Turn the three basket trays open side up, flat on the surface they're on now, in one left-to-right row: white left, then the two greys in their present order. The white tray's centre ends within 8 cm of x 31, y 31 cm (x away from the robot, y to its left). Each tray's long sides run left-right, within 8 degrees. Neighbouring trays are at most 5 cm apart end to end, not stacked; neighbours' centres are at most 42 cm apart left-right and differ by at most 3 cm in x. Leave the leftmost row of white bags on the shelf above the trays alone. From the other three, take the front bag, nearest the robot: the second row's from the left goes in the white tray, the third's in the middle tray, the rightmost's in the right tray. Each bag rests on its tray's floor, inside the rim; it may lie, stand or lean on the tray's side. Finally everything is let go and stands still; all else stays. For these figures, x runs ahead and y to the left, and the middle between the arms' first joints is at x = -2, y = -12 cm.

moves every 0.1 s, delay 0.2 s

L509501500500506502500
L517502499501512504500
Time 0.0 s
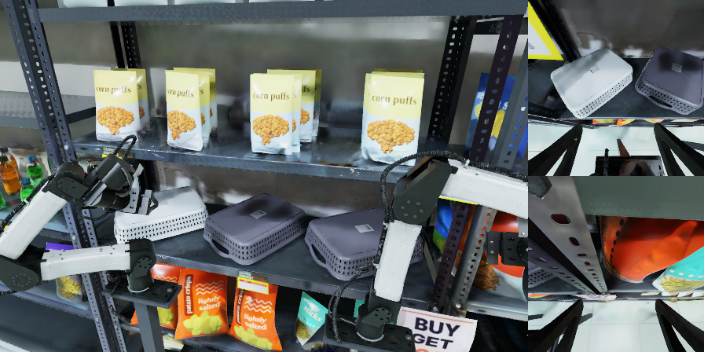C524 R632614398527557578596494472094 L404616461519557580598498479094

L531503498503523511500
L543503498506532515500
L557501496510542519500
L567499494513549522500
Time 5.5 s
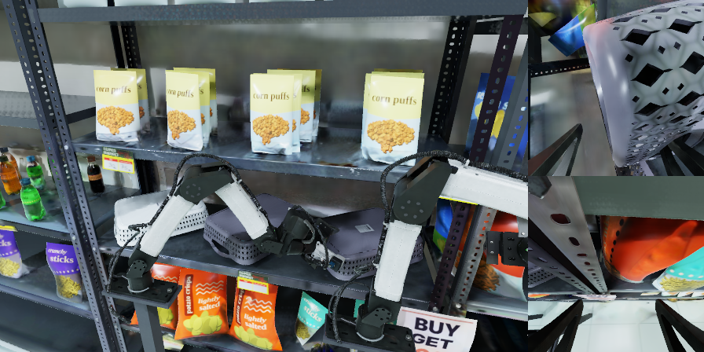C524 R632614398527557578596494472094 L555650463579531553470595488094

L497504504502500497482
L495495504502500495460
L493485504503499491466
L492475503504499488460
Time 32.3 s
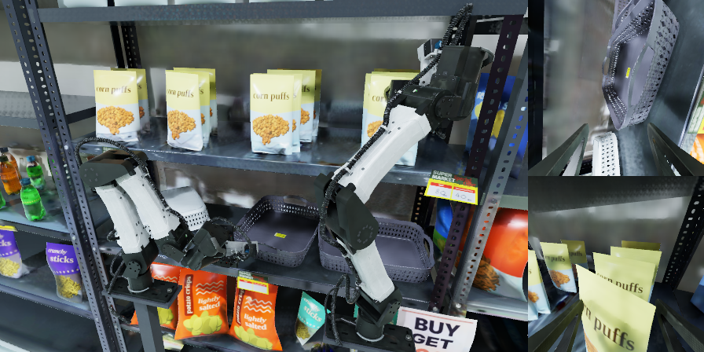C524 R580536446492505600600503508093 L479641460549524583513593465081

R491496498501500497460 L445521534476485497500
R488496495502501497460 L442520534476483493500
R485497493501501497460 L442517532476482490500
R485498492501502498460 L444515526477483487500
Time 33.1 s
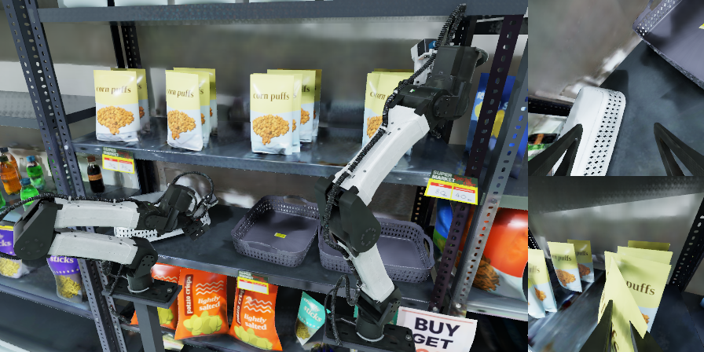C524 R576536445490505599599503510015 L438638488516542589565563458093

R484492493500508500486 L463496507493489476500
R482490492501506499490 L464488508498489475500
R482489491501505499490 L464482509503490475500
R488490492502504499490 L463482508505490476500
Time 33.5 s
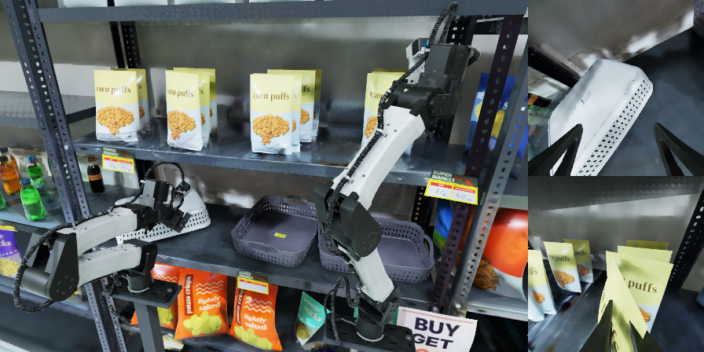C524 R573536445495506600600503505015 L416638492501546589586544476093

R491490493503503498490 L462481507507490478500
R494491494503502498490 L459482507508491478500
R493490494504501497490 L455484507509491479500
R492489495504501497490 L455489505510492477500
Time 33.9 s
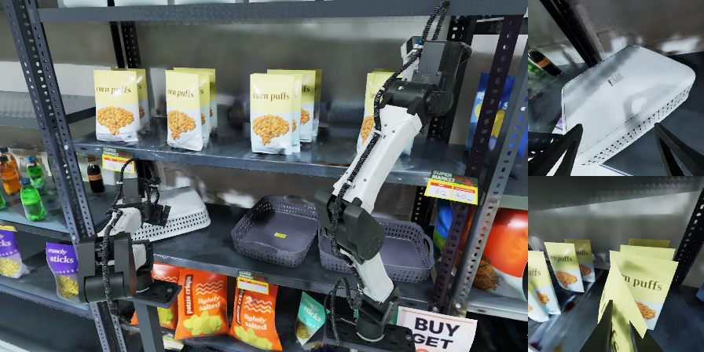C524 R571535444497508600600504503015 L396639491488547587597524501093

R491489494504501497490 L458492504511494476500
R493490495504501497490 L470496505512498475500
R495491496504500497490 L479498506513500476500
R498492499503500497490 L491500507513503477500
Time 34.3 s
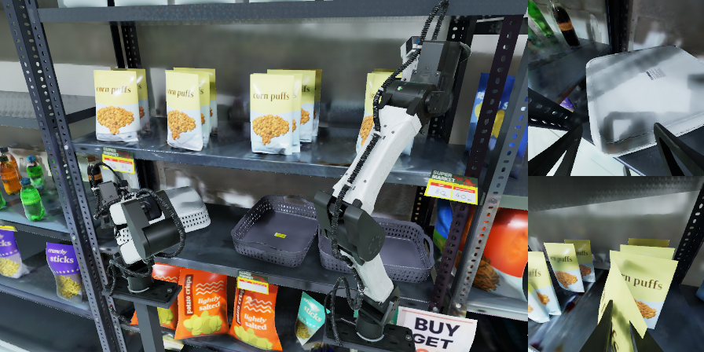C524 R570535444498508600600505502015 L376645487480551583597497525093

R500494501502500497490 L498503506511503477500
R501496502 L502501505509504483500
R503499502 L506499505507504488500
R503500502 L506494505507505494500
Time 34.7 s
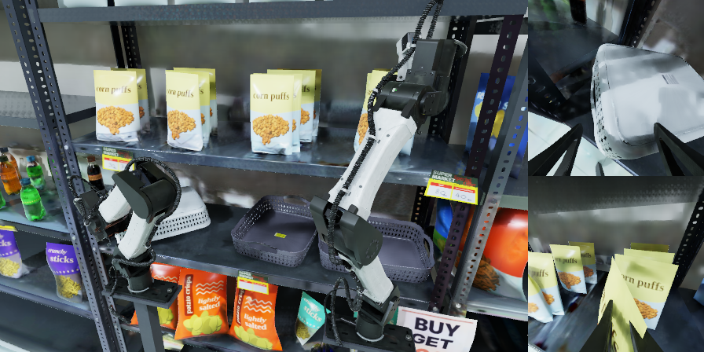C524 R567533442498505600600502502015 L371653486489553584590470531093

R503500502 L506493505506504497500
R503501502 L505495504505504498500
R503501502 L505496504504504498500
R502501501 L506497503504505498500
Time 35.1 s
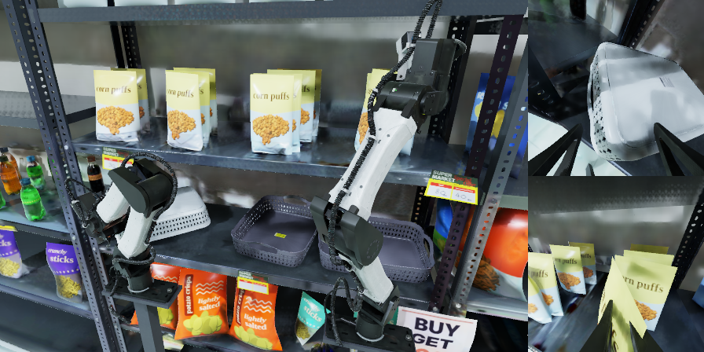C524 R568532442499504600600501501015 L371653487492551586588463530093

L506497503503505498500
L505498502503504499500
L503497502502503500500
L501498501
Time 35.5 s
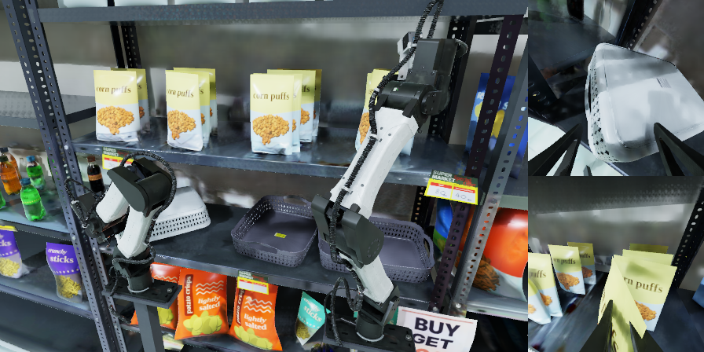C524 R568533443499504600600502501015 L372652487495549587588461527093

hold
hold
hold
hold
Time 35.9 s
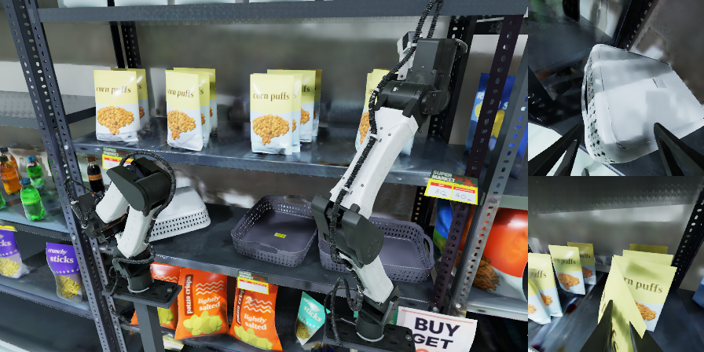C524 R568532443499504600600501501015 L373652488496548588588460525093

R491494497502495501490 L497501503499499502500
R484488495505491501490 L495502506498497503500
R473484490506485505490 L496502511498497502500
R464483486505481509490 L497502515498497501500
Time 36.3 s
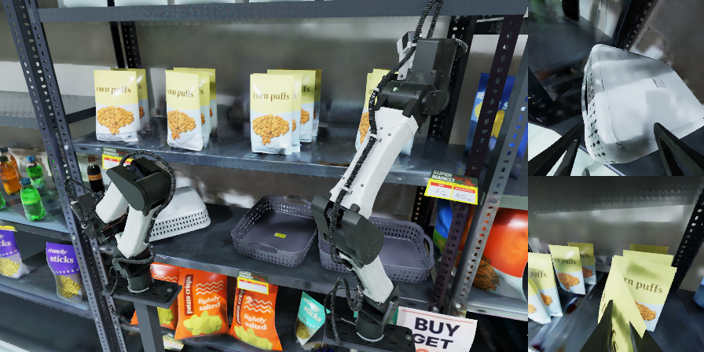C524 R568532442498504600600501502015 L373652488496548588588461525093

R453490483501473517490 L505507509496496498500
R446497482496467524490 L512511503494495496500
R441509480488462531490 L518511496493494496500
R442519479481461536490 L524513490492493495500
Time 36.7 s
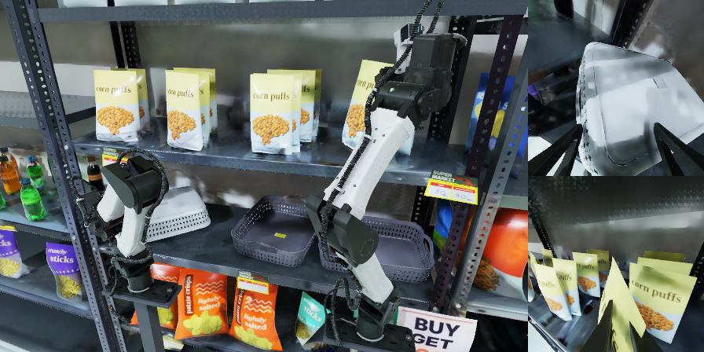C524 R560527439481498598598508519015 L374653492497550587589462524093

R446537479477463535490 L527510488491493495500
R448552479475466532490 L527508487490492495500
R456568479480471520490 L529510489489492494500
R463577480487475510490 L530514489487491493500
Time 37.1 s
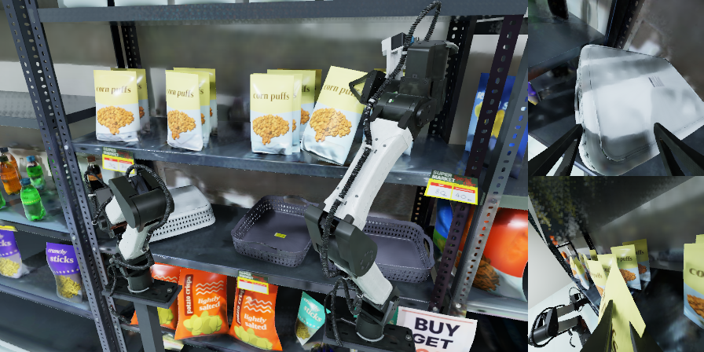C524 R544532432447500585578537550015 L381650492495550587591465525093

R472586483495480501490 L531518493486490492500
R476589483501482495490 L529519496486488493500
R481587485509485490490 L527516499487487493500
R484588486512487488490 L524511502488486494500
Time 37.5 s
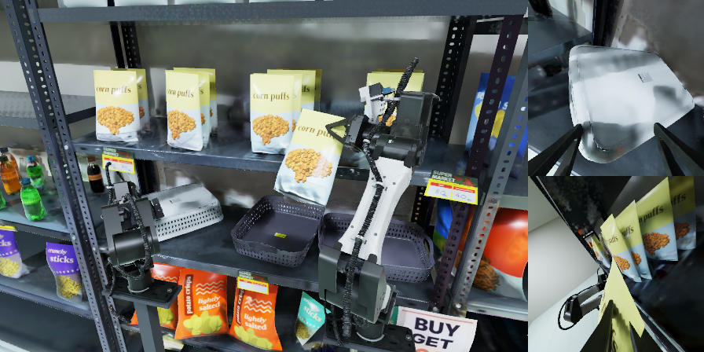C524 R533555426426503567559550564015 L394648493498552585591467523093

R489591489511490490490 L521507504488485495500
R492589491511493490490 L521506506488486495500
R498587496504498496490 L519506506489487496500
R502584499498502500490 L516504506491488496500
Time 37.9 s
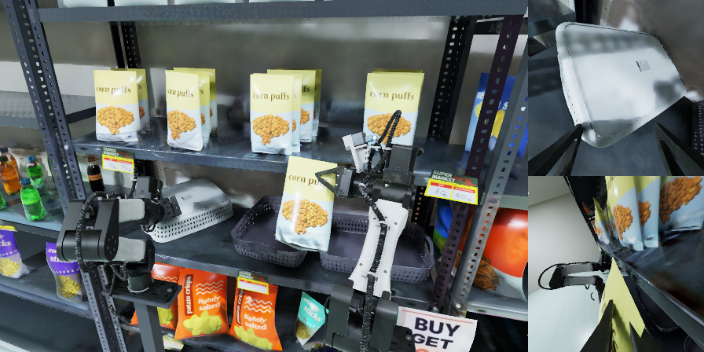C524 R530584423419505558556534575015 L408650496501560580590465526093

R510574507487508509490 L507500506495488498500
R517564514479513515490 L500497505497489498500
R527544523470518525490 L495495503499490499500
R533529528463520533490 L493495502500491500500
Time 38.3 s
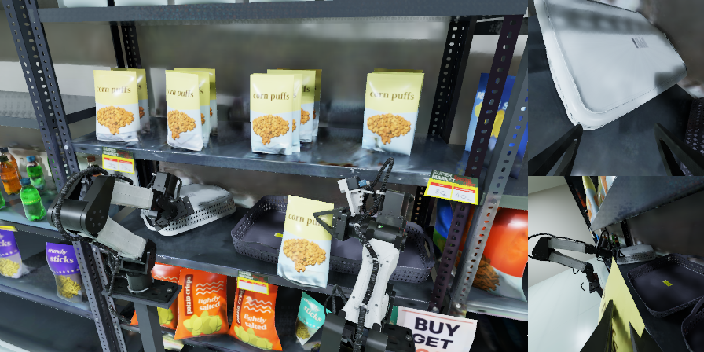C524 R531610423421507561559535573015 L417653497501569572588465532093

R540508533465523537490 L493496500500493501500
R544494535467525539490 L493496500500494502500
R551489539474528539490 L493496500500494502500
R556489541481531538490 L493496500500494502500
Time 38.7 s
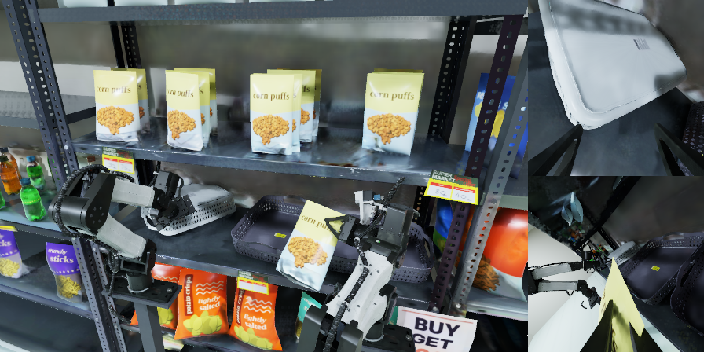C524 R540615433435507575559567545015 L417653498501570572586463535093

R564488542493536532490 L494497500500495502500
R571487542501540526490 L495499499500496502500
R576488538510544512490 L497501499
R578489532515546500490
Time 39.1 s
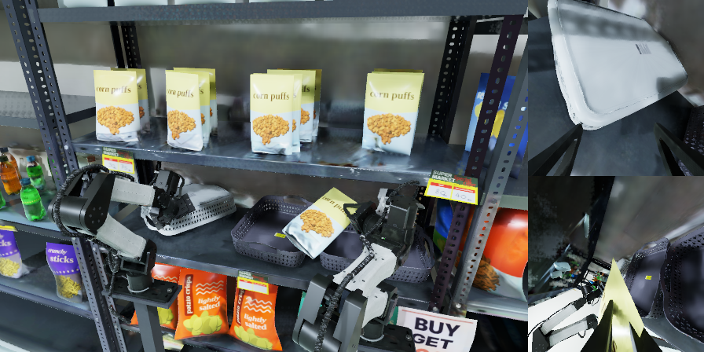C524 R555610446457504590544588517014 L416652498497569572585464538093

R570493525515544484490
R563494519513542473490
R544497517509530459490
R528500516504519451490
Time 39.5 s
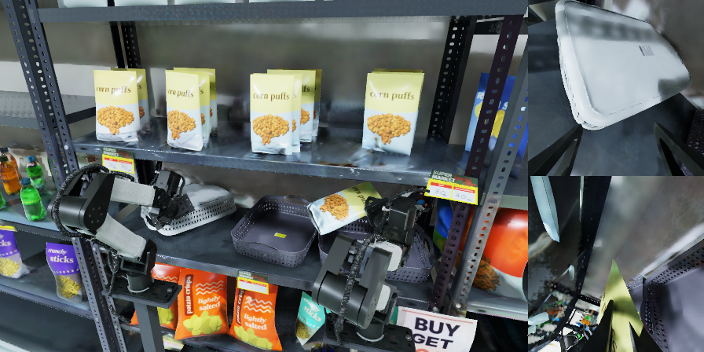C524 R575612458495498600548588504014 L415652498495569572585465540093

R510505514501506447490
R496507514498495447490
R484503514499485450490
R476502515499478454490
